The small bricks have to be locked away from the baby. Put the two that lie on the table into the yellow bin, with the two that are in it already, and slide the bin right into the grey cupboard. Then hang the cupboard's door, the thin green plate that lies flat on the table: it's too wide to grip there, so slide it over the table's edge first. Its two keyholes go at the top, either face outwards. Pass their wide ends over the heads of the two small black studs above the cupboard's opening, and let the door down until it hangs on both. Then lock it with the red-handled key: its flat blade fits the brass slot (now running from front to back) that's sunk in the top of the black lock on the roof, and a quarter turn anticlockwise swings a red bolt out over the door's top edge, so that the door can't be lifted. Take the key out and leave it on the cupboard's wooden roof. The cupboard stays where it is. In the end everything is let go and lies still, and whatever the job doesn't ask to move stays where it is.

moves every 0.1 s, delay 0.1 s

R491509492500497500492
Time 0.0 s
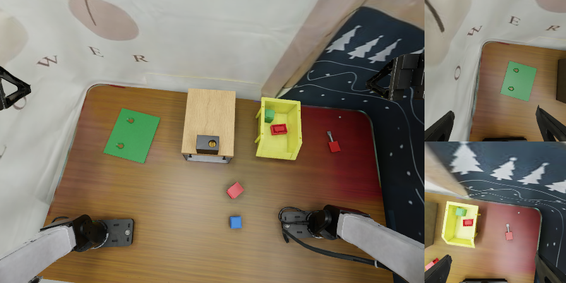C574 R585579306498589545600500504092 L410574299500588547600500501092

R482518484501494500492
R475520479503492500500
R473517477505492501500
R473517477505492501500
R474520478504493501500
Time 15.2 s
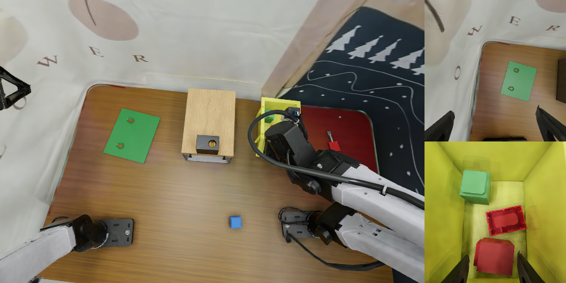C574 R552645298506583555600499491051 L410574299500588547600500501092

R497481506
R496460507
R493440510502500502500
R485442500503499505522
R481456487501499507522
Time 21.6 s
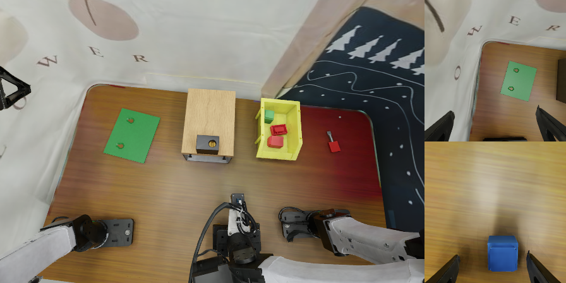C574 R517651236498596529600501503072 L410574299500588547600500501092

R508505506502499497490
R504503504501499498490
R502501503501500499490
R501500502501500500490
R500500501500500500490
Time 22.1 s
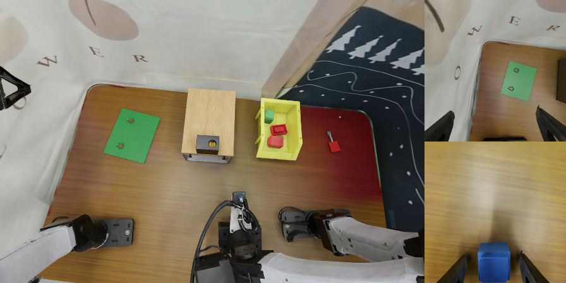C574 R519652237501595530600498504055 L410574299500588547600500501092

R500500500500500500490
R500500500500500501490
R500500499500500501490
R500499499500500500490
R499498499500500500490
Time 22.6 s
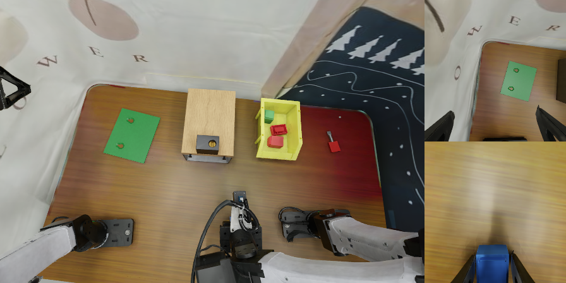C574 R519652238501595530600498504036 L410574299500588547600500501092

R498498499500500501490
R498498499500500501490
R498499499500500501495
R498499499500500501495
R498499499500500501495
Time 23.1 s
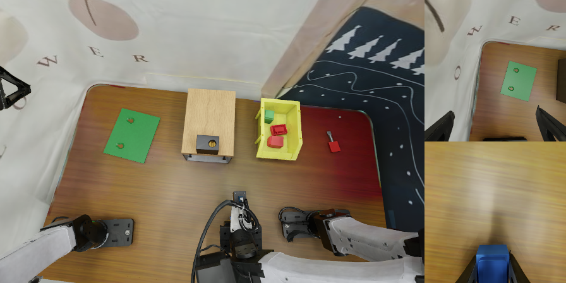C574 R519652238501595531600498504031 L410574299500588547600500501092

R498499499500500501505
R499499500
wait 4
R502485502
R505471505
R510468513499499502500
R511472520498498504500
R519479525499496502500
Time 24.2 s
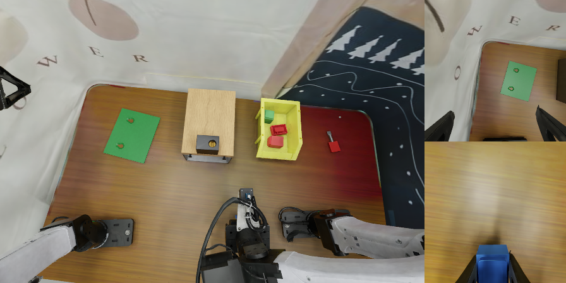C574 R522645240500595530600499503031 L410574299500588547600500501092

R529487527500494498500
R534492528500493496500
R535492529500493496500
R526495521500493496500
R524497522499492496500
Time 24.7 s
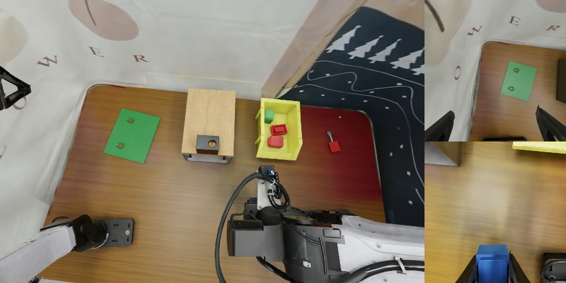C574 R532637252495595530600504504031 L410574299500588547600500501092

R525498526499492495500
R529496530498491495500
R521499518498490495500
R518501518497488495500
R518503523496489495500
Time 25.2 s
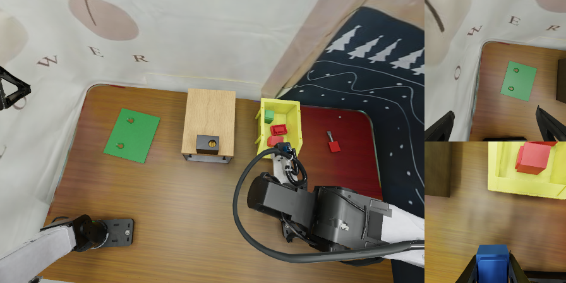C574 R539633264495594532600504505031 L410574299500588547600500501092

R519501530496489496500
R511502519496488497500
R506501520496487498500
R503499527497488499500
R503497536497489499500
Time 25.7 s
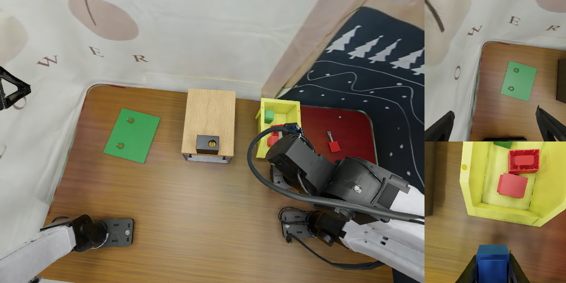C574 R548633276498595530600499509031 L410574299500588547600500501092

R498495527498489501500
R495494529499489502500
R495494533498489502500
R496494540499490502500
R495495532499491502500
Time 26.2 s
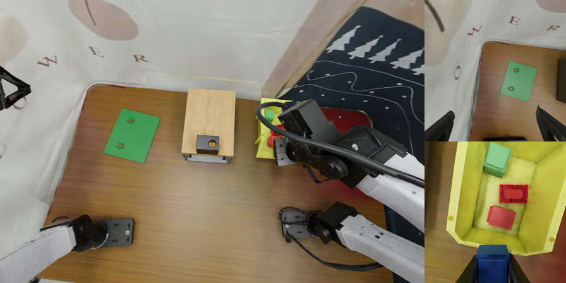C574 R550633289498596529599498514031 L410574299500588547600500501092

R495495528499491503500
R494495526499492503500
R494495525499493503500
R494495521499494503500
R494496518500495503500
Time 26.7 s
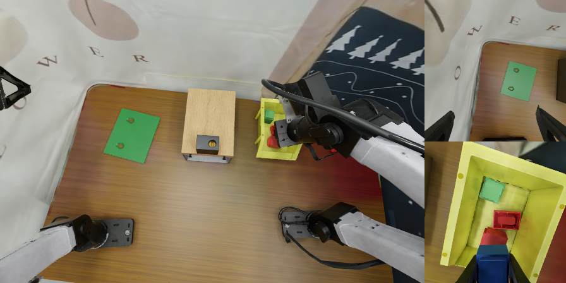C574 R552632300497596527598497520031 L410574299500588547600500501092

R494496516500495504500
R494496515500496504500
R494496515500496504500
R493496514500496503500
R494497514500496503500
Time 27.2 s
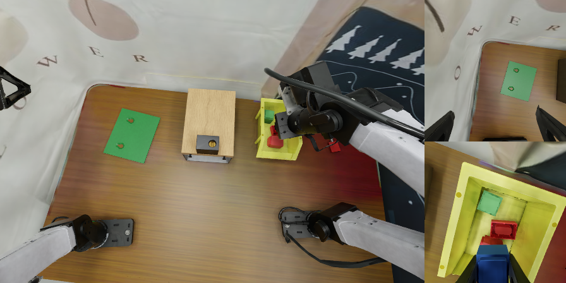C574 R552632304496596528597497522031 L410574299500588547600500501092

R494497512500497503500
R494497509499497504500
R494497507499498504500
R493497506500498504500
R494498505500498503500
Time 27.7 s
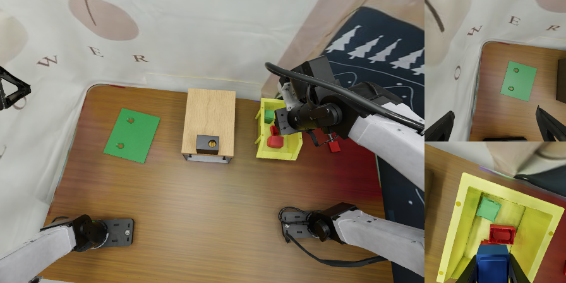C574 R552631306496596528597497523031 L410574299500588547600500501092

R494498504499498503500
R495498504499498503500
R496499502
R498500500
hold
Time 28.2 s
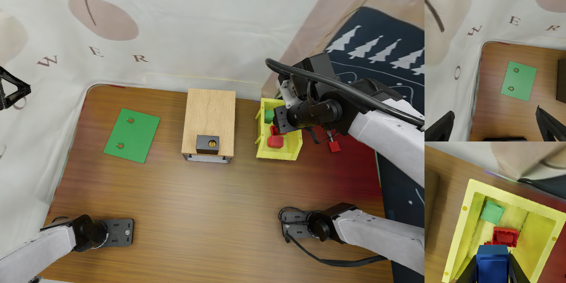C574 R551631307493596527597500525031 L410574299500588547600500501092

hold
hold
hold
R501510499
R501519497
R503523493
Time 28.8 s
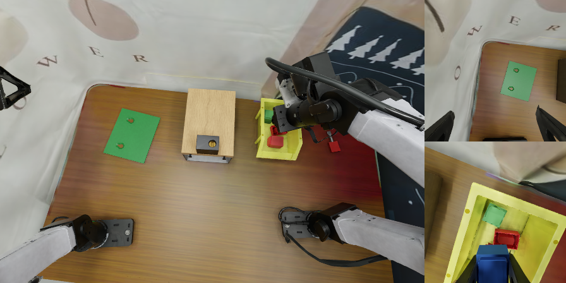C574 R550631308492596528597501525031 L410574299500588547600500501092

R506530486496501498500
R505529487496501498500
R505527488496501498500
R505524487495500498500
R505520488496500498500
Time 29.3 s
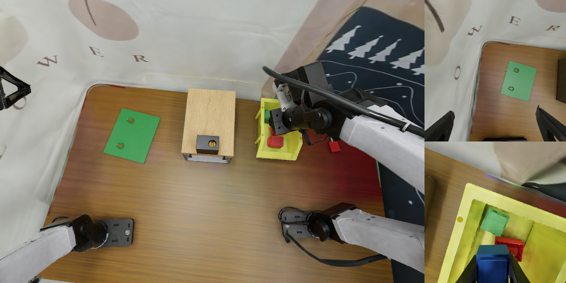C574 R550637309491595530597501525031 L410574299500588547600500501092

R504519489496501498500
R504520490496501498500
R504521490496501498500
R504521490496500498500
R504517489496500498500
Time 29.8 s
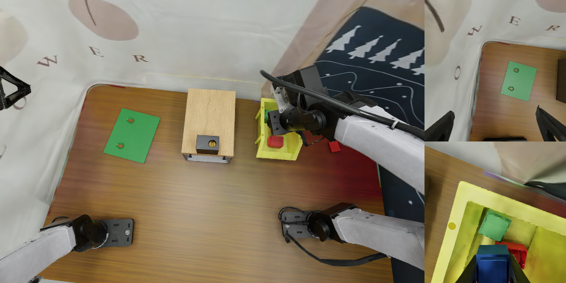C574 R549640310491595530597501525031 L410574299500588547600500501092

R505514488496501498500
R505512488497501498500
R505512488497501498500
R505512488497500498514
R505511489497500498508
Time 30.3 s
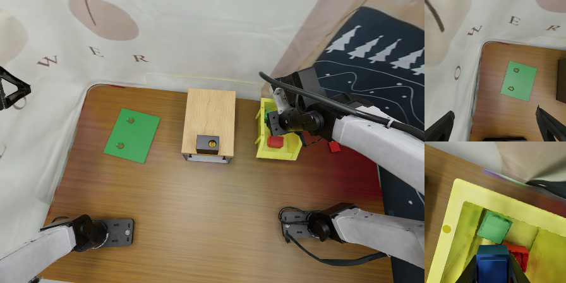C574 R550642309491595529597501525033 L410574299500588547600500501092

R503508491497500498500
R501503495
R501502497
R502502498
R501501498
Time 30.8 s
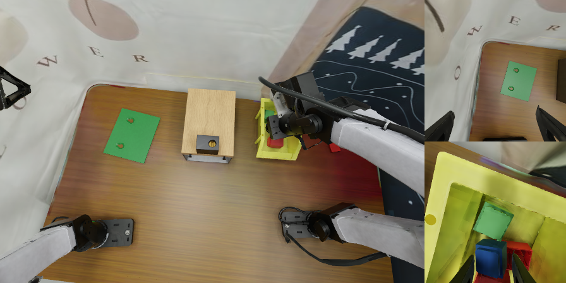C574 R550644307492596527597501525039 L410574299500588547600500501092

hold
hold
hold
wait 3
R499490504
R497480507
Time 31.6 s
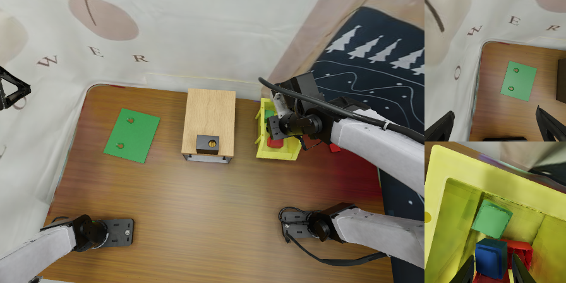C574 R551645306493596526597500525039 L410574299500588547600500501092

R496458511503501501500
R494438516507501503500
R503440510513505504500
R511447505519508505500
R519465496520512504500
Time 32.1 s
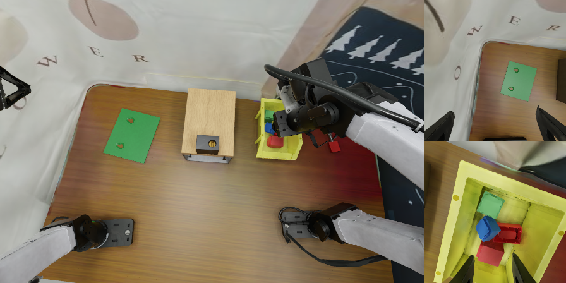C574 R552631305494596526597500523039 L410574299500588547600500501092

R524484488518514502500
R520496491511512501500
R517501494511512501500
R515503496512512501500
R515504493512512501500
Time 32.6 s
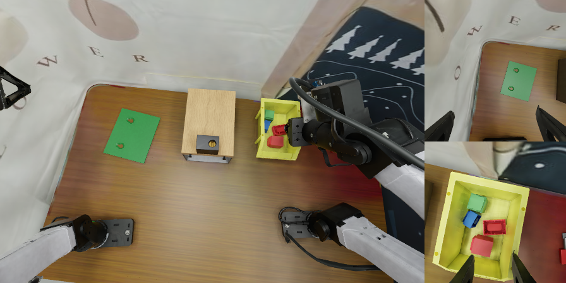C574 R559627301497589546599499510039 L410574299500588547600500501092

R510500497509509501500
R507499499508507500500
R505500500507506500500
R506501498508506501500
R506500498508506501500
